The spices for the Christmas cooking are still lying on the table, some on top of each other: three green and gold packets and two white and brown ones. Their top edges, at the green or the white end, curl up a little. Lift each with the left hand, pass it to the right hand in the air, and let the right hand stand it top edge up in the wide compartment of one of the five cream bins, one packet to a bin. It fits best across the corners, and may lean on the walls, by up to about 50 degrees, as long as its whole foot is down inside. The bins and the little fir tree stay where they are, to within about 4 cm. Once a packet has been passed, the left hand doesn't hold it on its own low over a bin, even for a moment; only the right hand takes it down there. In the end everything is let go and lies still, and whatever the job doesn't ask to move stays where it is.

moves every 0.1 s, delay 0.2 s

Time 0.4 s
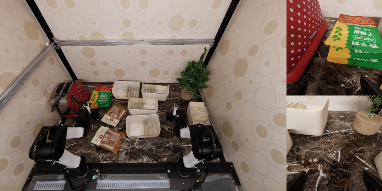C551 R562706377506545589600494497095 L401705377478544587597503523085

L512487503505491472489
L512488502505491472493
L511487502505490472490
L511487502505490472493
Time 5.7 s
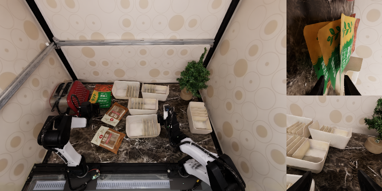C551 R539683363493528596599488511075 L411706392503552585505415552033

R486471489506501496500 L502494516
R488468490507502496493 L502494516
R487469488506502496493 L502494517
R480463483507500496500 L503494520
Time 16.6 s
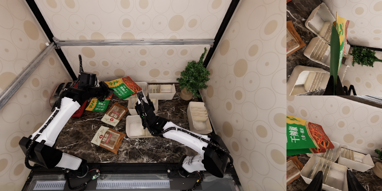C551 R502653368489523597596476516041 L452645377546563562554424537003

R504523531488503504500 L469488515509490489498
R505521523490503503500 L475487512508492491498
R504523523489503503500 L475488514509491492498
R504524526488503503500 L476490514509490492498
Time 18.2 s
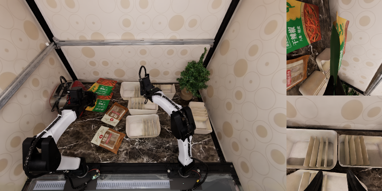C551 R510678411500563578600497503041 L418670390516552584512415551003

R505527511490502500500 L490519519508486501498
R504526515492502500500 L491522520509485501498
R505530516493501499500 L491526518508487501498
R505533515494501499500 L492528516507489501498
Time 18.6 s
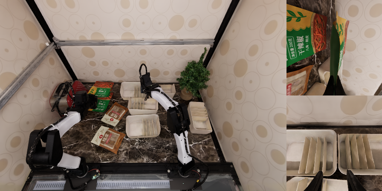C551 R510683418500568573600499500041 L415681393505552585506415552003

R504526510496500499500 L494524514508492501498
R503517504497500499500 L496520514509494502498
R502509500 L498519512508496502498
R501505500 L499524510506497502498
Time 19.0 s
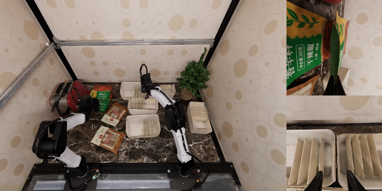C551 R511690423501571570600499499041 L413693395498552585501415552002

R501505500 L499524506504497502498
R501505500 L499523503502497502498
R501505500 L499522500500498502514
R501505500 L499523499499498502510
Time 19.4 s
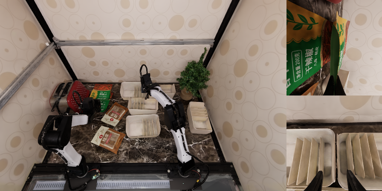C551 R511691423501572570600499499041 L413698398498546589501411546002

R501505500 L499527497497498502517
R501504500 L499538492492498502508
R501503500 L499546489489498502516
L499547489488498502511
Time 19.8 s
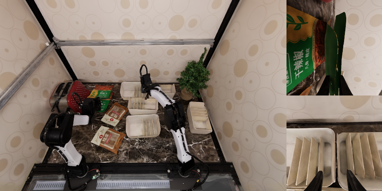C551 R511692423501572569600499499041 L413696401498537593500407537019

L499543480488498502506
L499538472488498502500
L499535465488498502500
L500527463488498502500
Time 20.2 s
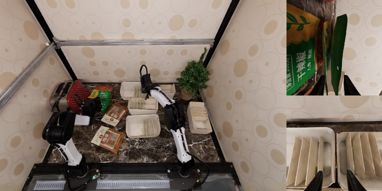C551 R511692423501572569600499499041 L413699400498537593500407537032

L499514463490498502500
L498510462489498502500
L495511458486499502500
L492515455482500502500
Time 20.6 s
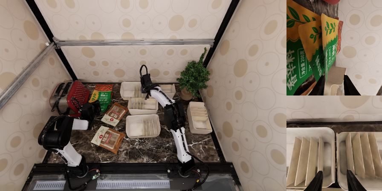C551 R511692423501572569600499499041 L413696392498535593500407535032

L491521453479500502500
L491527455477501503500
L493537461476501503500
L495548470475501503500
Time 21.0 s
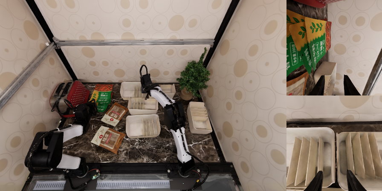C551 R511692423501572569600499499041 L411683384498530595500405530032

L496555478475501503500
L497559488476501502500
L497556494479500502500
L498554499481500502500
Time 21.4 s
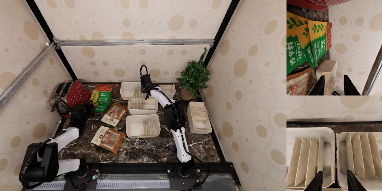C551 R511692423501572569600499499041 L410681380499534594501406534032

L498545498483500502500
L498536499487500502500
L498532500488499502500
L497535500488499502500
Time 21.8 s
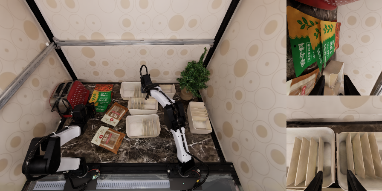C551 R511692423501572569600499499041 L410688381499541591501409541032

L497537500487499503500
L498537500487499502500
L498535499487499502500
L498534496487499502500
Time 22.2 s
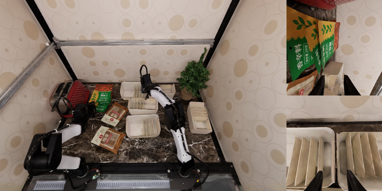C551 R511692423501572569600499499041 L410689384500541591501409541032

L498533493487499502500
L498534492487499502500
L498534492486499502500
L498535491486499502500
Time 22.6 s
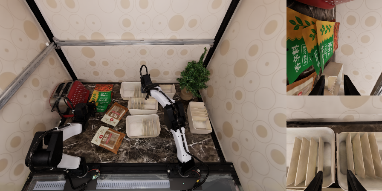C551 R511692423501572569600499499041 L410689385500540592501408540032

L498532491487500502500
L498525491489500502500
L498518492492499502500
L498513494494499501500
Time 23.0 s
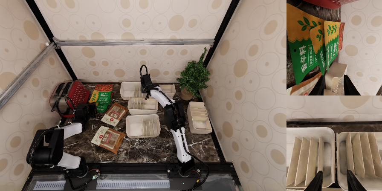C551 R511692423501572569600499499041 L410694385500545589502411545032

L499508496496499500500
L500505498
hold
hold
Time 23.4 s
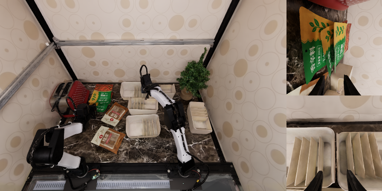C551 R511692423501572569600499499041 L409697383499550586503414551032

hold
L500498501
hold
L501498501
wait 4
R500505506 L503499509501502500500
R499510511501499500500 L506499517502504500500
R500515516501499500494 L508500523502505500500
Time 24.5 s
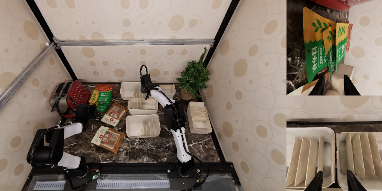C551 R511692423501572569600499499041 L409698383498551586503414551032

R500515520501499501494 L509499524502505500500
R499510522503499502494 L508500522503505501500
R498506522503499503500 L507502520503504501500
R496500516503499503482 L506505517502504501500
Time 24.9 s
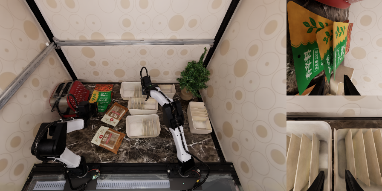C551 R513700425503574567600496499035 L410699389499551586503414551032

R494497511503499503483 L506506516501503501500
R494496506502499502481 L506505516502503501500
R496496505502499501489 L506504516502503501500
R499498503501501501495 L506506515501503501500
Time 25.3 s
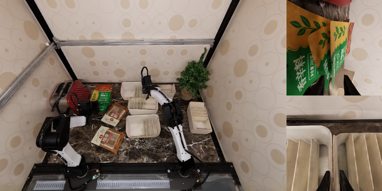C551 R513702429502573568600498499014 L410702395500551586503414551032

R500501501500502501500 L507506515501503501500
R494501501 L507505516501503501500
R489501501 L506505517501503501500
R484501501500503500500 L506504517501503501500
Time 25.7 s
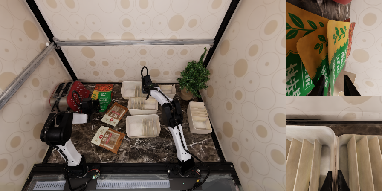C551 R513701429502573568600498500010 L410704400500552586503414551032

R481502500500504500500 L506503518501503501500
R477503498499503500500 L506502511501503501494
R475505496499503500500 L506501506501503501494
R474507495498503500500 L506501501500503501470
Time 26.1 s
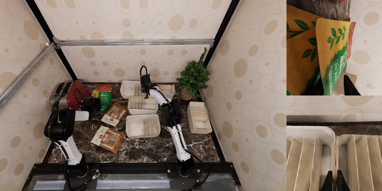C551 R511700431503573568600498498009 L411705405500551586503414551031

R474509493497502500500 L506501500501503501473
R471507495499501501500 L505500501501503501490
R469506496500500502500 L505508496497503501500
R474507496 L505497496497503500500
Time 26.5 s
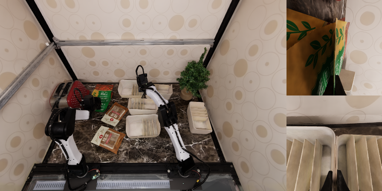C551 R506699432506572569600497495009 L411704407500549587504413549003

R480507495 L504485496497502500500
R485508494498499501524 L504474496498502501498
R487508494498499501524 L503463495
R488507494498499501515 L503454496
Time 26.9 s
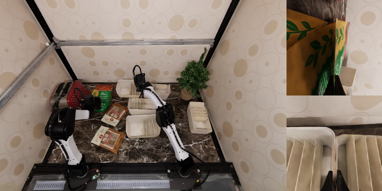C551 R502699432506571570600497494012 L411703407500550586504414550002

R491501496 L503446499502502500499
R494487488 L504440501504502500499
R494475480 L503436502505502500499
R494471477 L503444504507502500499
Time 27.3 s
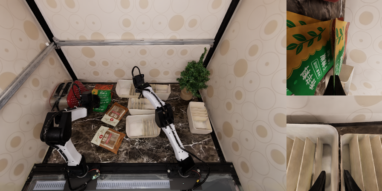C551 R500701431506572569600497494031 L411696405501555583504417555002

R494467478 L503453504508502500499
R496466484 L503464504509502500499
R500468488502500502500 L503469504508502500499
R502470491503500502500 L503467506510502500499
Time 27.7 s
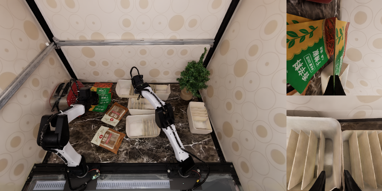C551 R498699426506574567600496495031 L411689405501557582504418557002

R502469492503501502500 L503465507511502500499
R502468492503501502500 L502465507511502500499
R500467493504501502500 L502469507510501501499
R501467494504500502500 L501478507508501501499
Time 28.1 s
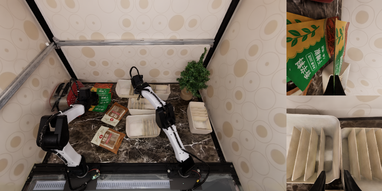C551 R498697424506575566600496495031 L411688404502558582504418557002

R502467496505500502500 L500490505504500500499
R503470497504501502500 L501501502
R503474498504501502500 L500505500
R503475498504501502500 L500505500
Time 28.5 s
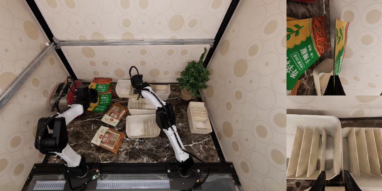C551 R498695422506575566600496496031 L412680406502550587505413550002

R502475499504501502500 L500505500
R502477499504501502500 L500505500
R501483500503501501500 L500505500
R501493500 L500505500
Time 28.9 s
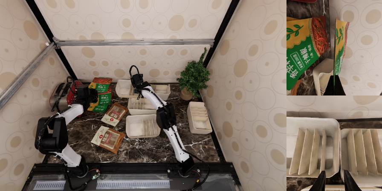C551 R498692422505574567600497495031 L412680406502550587505413550002

L500505500
R500504500 L500505500
R500504500 L500505500
R500504500 L501505500
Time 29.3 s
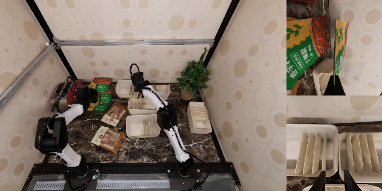C551 R499688422505572569600499495031 L412680406502550587505413550002

R500504500 L500505499
R500504500 L500505499
R500503500 L500504499
R500503500 L500502499
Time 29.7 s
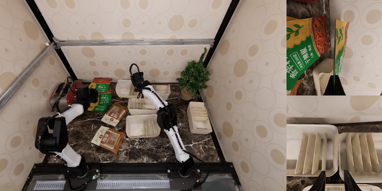C551 R499688422505572569600498495031 L412680406502550586505414550002

R500503500
R500503500
R500503501
R500503501
R500503501
R506505507499491500485
R513508513498483500485
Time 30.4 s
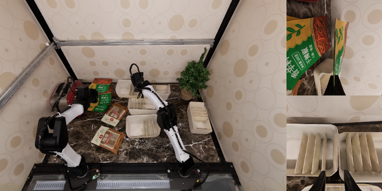C551 R499688422505572569600498495031 L412681406502551586505414551002

R520510517497480500475
R527500523500480502483
R518494524503484504495
R505499519504487504500
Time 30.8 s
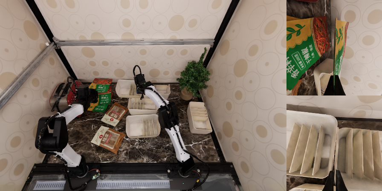C551 R504695424500577564600496505002 L412681406502551586505414551002

R494506514503490503500
R489516511502492502500
R486519508501494502500
R483519506500496501500
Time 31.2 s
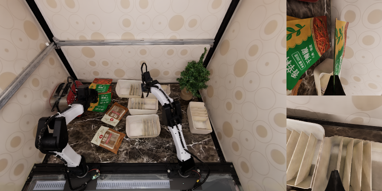C551 R509695430493576565599498513000 L412681406502551586505414551002

R479512504500496501500 L504491496500503502499
R475504503501496502500 L509481493501505504499
R475500502501497502500 L512471489501507506499
R478501501 L514458488503509508499
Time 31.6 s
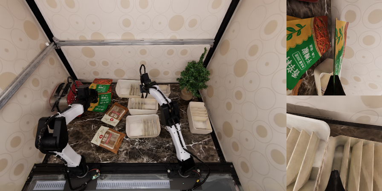C551 R506700431492576565599498515000 L412681406502552585505415552002

R484504501 L514450488505509508499
R487506498 L514449488505510508499
R489507497499497502500 L514456486503510508499
R490507497499497502500 L514462485501510508499
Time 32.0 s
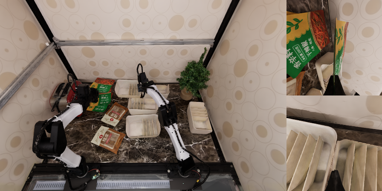C551 R502698433492574566599497515000 L416674403506553585514415552002

R491494490499497502500 L514467483500510508499
R492480484499497502500 L515469481500511507499
R493476485500497502500 L510475485500508505499
R490461479504496503514 L510475486501508505499
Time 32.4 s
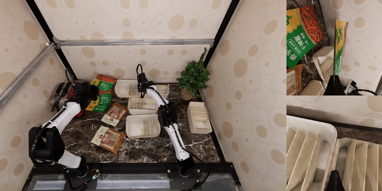C551 R502700432493575565599496515000 L421664399511553584523416549002

R491455473506496503506 L510474486501508506499
R491456476507496504500 L510475487501508505499
R485450477513494505500 L510473486502508505499
R486453477516494504505 L510473486502508504499
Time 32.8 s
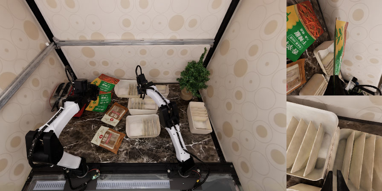C551 R501697423492578563598495518005 L425661396515555582530419549002

R489457472516494503506 L511474485501508504499
R487453473519494503507 L511475484501509504499
R486450474521494503505 L512475483501509504499
R488449474521495503500 L511476483501509504499
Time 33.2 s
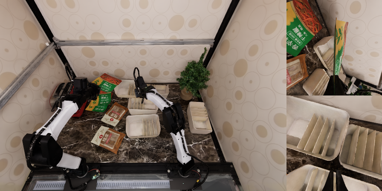C551 R496690412487573567597496524007 L428656393519557580536420548002

R493457486518497503500 L508479486502507504499
R494458486517497503505 L508480486501507503499
R494460482517497502505 L509481485501507503499
R493461472518496501500 L511479483500508504499
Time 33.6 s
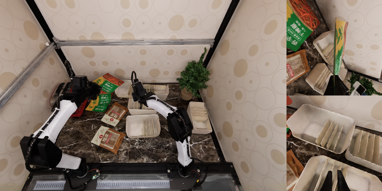C551 R492682402481563575595493529011 L431653390523559578542422546002

R493463479515496502500 L509481486501507503499
R493459480516496503505 L509480485501507503499
R495459480517497503505 L508481484501508503499
R495461471517496502500 L510480482501509503499
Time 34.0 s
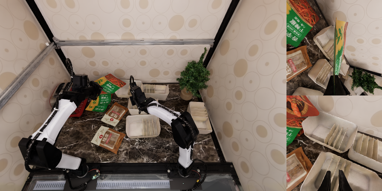C551 R488676393477555580593490534015 L434650387526561575547424545002

R495465478515497502500 L508482485501507502499
R494462479515497503505 L509482484501507502499
R496462478516497503505 L510483483500508503499
R496463470517497502500 L511482482500509503499
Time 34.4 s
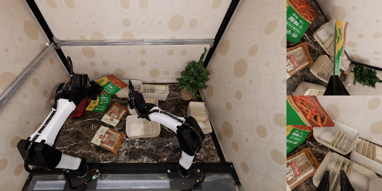C551 R484670384472547584591486538020 L437648384529563572551426544002

R496467477514497502500 L508484485501508502499
R496464478515498503505 L508486485500508502499
R497464477515498503505 L509487483499508503499
R498464469516497502500 L512485481499509503499
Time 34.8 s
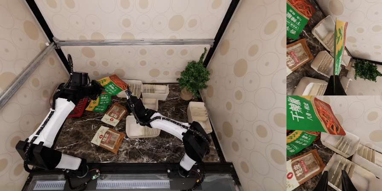C551 R481664375467537587589482542024 L440645381532564570555427541002

R497468476513497502500 L510487485500508502499
R498465477514498503505 L509490485499508502499
R499466476515498503505 L508492484497508503499
R497467468516497502500 L511490482497509503499
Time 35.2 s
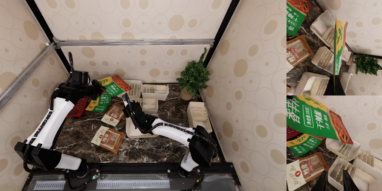C551 R478658366462528588587477544029 L443641377535565567559429538002

R498470476513498503500 L509492487498508502499
R499466477513498504505 L510497487497508503499
R500466476514499504505 L510500487495508504499
R499468471514498503500 L511498486495508504499
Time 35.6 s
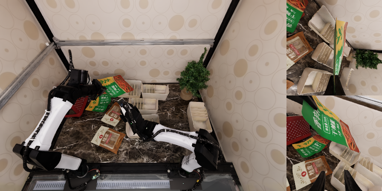C551 R474652356457519589584472546033 L445637373538566565563430534002

R500470476512498503500 L509498488496507503499
R501471484511499503500 L504501491497505502499
R501474489510500503500 L501504494497503501499
R499476489510499503500 L501504497498503501499
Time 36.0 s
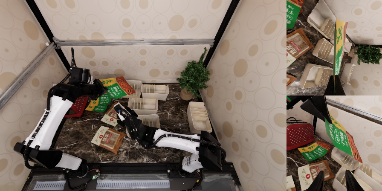C551 R471647348453510588582468547036 L448636371540568561566432532002

R500479490509499503500 L501503498
R501483498507500503500 L501503498
R501487504505501502500 L501502499
R500490508503501502500
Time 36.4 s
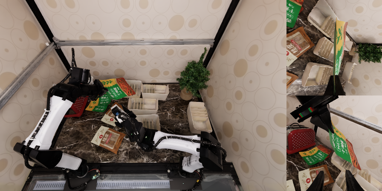C551 R469642344451503587581465547037 L449636370541569559567433532002

R499491510503501502500
R497490510503500503500
R497487511503500503500
R498485509503500504500
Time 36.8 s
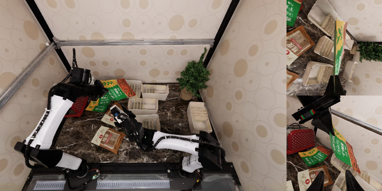C551 R468643345451503587581463546037 L449637369542570558568434531002

R499484506503500504500
R500486504503499504500
R500486504503499504500
R500487504503499504500
